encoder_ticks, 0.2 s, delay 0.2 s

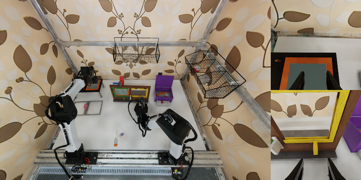R joints 43 107 38 47 44 15, 389 -102 85, 96 -4 -27, -5 -100 1, 41. L joints 1 123 108 -29 -1 0, 591 328 158, 72 4 -70, 3 -100 -3, 37. Camera -55 -54 801, 63 0 -78, 0 -100 0
2537,3266,2482,2582,2548,2219,41,2065,3452,3274,1719,2034,2053,37

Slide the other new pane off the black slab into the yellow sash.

2537,3266,2482,2582,2548,2219,40,2086,3536,3409,1660,2057,2059,38
